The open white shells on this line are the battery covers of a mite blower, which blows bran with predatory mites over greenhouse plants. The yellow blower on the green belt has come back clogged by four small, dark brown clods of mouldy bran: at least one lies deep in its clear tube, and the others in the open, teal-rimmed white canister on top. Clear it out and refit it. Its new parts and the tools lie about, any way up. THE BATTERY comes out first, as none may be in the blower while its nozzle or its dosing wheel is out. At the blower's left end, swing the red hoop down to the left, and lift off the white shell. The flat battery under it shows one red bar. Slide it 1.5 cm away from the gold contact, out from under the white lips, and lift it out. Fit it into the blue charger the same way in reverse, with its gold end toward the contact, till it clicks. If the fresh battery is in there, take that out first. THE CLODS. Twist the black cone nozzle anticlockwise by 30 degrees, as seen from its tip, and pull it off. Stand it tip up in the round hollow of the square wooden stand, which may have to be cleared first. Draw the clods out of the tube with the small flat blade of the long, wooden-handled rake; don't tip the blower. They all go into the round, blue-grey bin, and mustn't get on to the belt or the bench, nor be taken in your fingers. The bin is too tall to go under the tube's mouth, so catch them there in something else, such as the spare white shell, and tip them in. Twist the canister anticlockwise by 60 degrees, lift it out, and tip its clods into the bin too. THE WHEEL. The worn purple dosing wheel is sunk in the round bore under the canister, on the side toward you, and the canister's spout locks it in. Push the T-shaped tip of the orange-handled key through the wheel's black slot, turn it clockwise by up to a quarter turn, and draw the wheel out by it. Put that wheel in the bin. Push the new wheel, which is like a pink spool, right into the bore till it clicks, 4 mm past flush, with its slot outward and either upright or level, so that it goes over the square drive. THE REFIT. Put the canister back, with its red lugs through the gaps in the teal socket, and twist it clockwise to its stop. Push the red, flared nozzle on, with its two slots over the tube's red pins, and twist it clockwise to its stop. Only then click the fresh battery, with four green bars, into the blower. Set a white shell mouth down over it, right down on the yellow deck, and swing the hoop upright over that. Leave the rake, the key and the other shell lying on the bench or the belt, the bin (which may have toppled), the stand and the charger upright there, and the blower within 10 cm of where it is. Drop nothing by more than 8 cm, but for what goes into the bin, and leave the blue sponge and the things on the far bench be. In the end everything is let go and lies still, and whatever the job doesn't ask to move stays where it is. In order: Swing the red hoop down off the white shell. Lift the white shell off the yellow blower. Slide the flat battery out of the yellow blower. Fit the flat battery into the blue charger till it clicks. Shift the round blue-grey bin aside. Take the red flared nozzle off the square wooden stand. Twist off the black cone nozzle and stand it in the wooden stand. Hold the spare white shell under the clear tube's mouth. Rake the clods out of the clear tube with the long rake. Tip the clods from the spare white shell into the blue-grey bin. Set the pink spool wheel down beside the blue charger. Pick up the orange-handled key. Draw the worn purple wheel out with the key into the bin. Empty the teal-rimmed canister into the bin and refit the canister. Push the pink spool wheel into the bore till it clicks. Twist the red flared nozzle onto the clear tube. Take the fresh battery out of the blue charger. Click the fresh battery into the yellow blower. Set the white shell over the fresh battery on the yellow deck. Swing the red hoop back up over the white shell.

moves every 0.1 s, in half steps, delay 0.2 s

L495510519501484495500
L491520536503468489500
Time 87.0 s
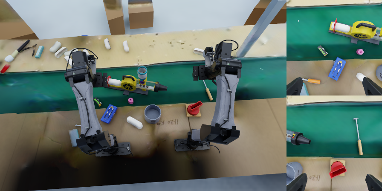C561 R573668371496586550600501505092 L437671363496588548600502505092

L493546562498448480500
L496564582494436475500
L499582592490428471500
L502588592484420470500
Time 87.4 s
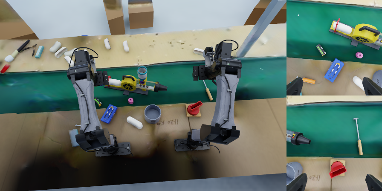C561 R573668371496586550600501505092 L437676368494589544598497519092

L505588590482418471495
L510586590484416473495
L512578593487416475476
L514574597491416477479
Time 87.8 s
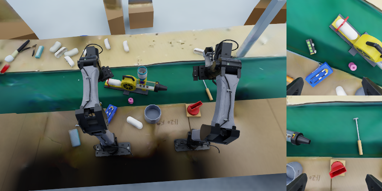C561 R573668371496586550600501505092 L438694381494596527584490553089

L514580597491416477462
L517588595489416478472
L518590585489422478462
L522588575490430480475
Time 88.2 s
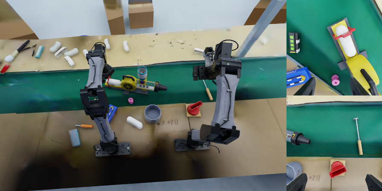C561 R573668371496586550600501505092 L440710395496599516556489582047

L520568556492448484479
L518550545496466489491
L515524528498480492500
L515506517500490493500
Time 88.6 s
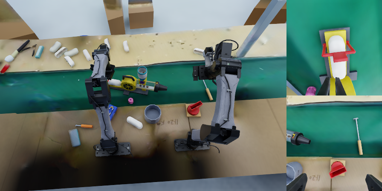C561 R573668371496586550600501505092 L440724405498600509530492595009

L514500508500494496500
L512498504
L512498504
L512498504
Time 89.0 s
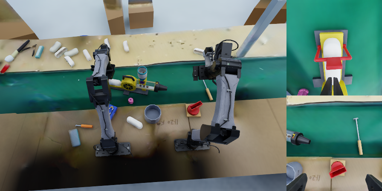C561 R573668371496586550600501505092 L441727408499600508522492597004

L511500503
L508506498
L503508493
L501504490
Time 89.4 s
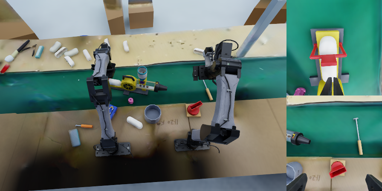C561 R573668371496586550600501505092 L442726410500599510521490597004

L499500491
L499500491
L499500491
L499500494
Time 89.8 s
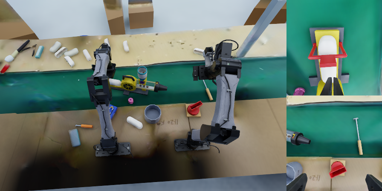C561 R573668371496586550600501505092 L442727410501600510521491597004

L500500496
hold
hold
hold
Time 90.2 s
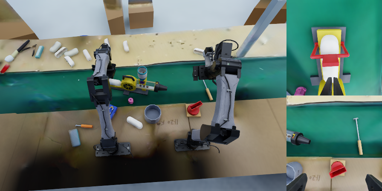C561 R573668371496586550600501505092 L442727409501600508521492597004

hold
L490514506504502500500
L481528511507502500500
L465530507504502500500
L451524511503504501500
L432514520505504501500
L427514525505502501500
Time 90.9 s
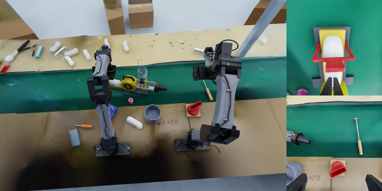C561 R573668371496586550600501505092 L442730408501600506521494597004

L430516528508504502500
L433520529508504502500
L438530525508504502500
L440538529509502504500
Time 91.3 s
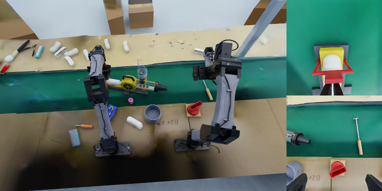C561 R573668371496586550600501505092 L433732410502600507520492598004

L449546524508502505500
L457550519507500503500
L468536517507502503500
L475526513507502503500
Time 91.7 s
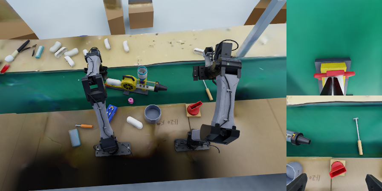C561 R573668371496586550600501505092 L427736411502600507520493598004

L488506503504500502507
L497488495499498503507
L517464494501496502518
L538440493504494502515
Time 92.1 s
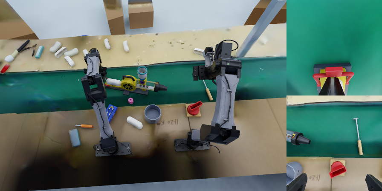C561 R573668371496586550600501505092 L426739412502600507520493598006

L566434493507496503531
L590430495512498504524
L584436489512500504522
L565452484509502504511
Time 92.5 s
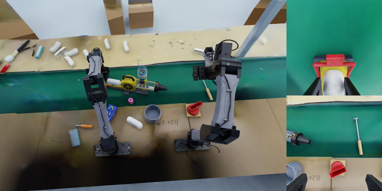C561 R573668371496586550600501505092 L432737410503600505519495598041

L526468493509498504505
L503478501508496505500
L491476505510496505500
L488474507510498505500
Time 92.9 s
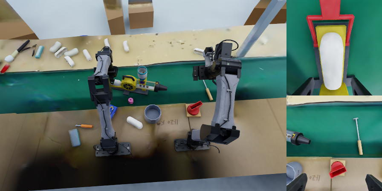C561 R573668371496586550600501505092 L444733408503600505522495597058

L488474507510498505500
L488474507510498505500
L490476506510498505500
L492482510509498504500
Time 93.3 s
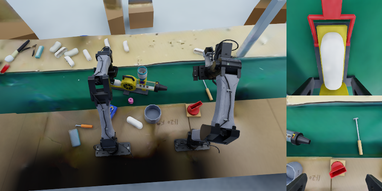C561 R573668371496586550600501505092 L444732407503600505521494598058

L493490509507498503500
L495500508
L498504504
L498504501
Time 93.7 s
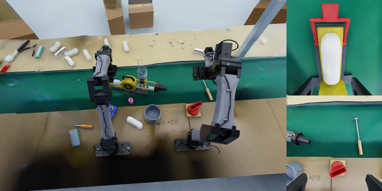C561 R573668371496586550600501505092 L444729408501600509521491597058

L500504500
L499504498
hold
hold
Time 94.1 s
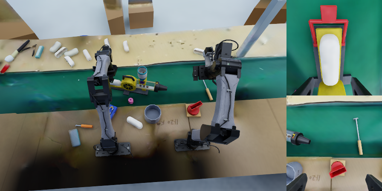C561 R573668371496586550600501505092 L443729408501600510521490597058

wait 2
L496516498492500502500
L494530494484498505500
L495548503484500505500
L498568508486500504500
L501576495484500500500
L503572489486500499500
L503556489488500500500
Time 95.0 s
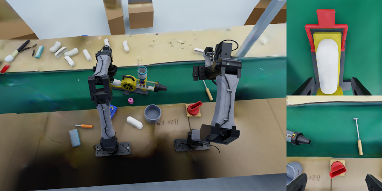C561 R573668371496586550600501505092 L442733410499600507520493598058

L505546492490500499500
L504538495493500500500
L504534495493500500500
L503534493491502501500
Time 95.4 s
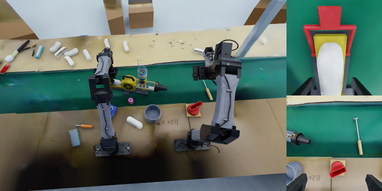C561 R573668371496586550600501505092 L442737409499600505520495598058

L504530495493502500500
L502526496493502500500
L502516499
L502506499
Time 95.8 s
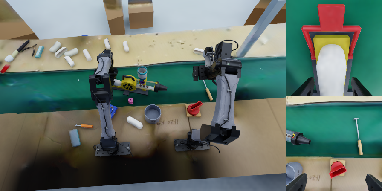C561 R573668371496586550600501505092 L442740408499600503520497598058

hold
L501494502
L499494503
L499494503
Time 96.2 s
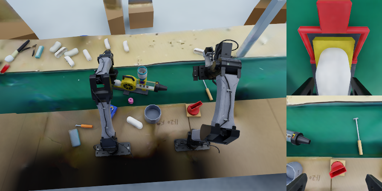C561 R573668371496586550600501505092 L442742408499600501520499598058

L499494503
L501496502
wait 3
L501498497500500500460
L501500497498500501460
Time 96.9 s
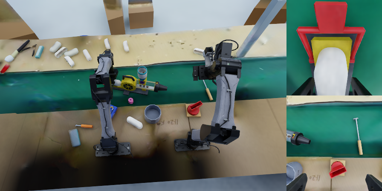C561 R573668371496586550600501505092 L442741409499600502520498598058

L501500497498500501463
L499500498500500500466
L501500497500500500466
L501500497500500500466
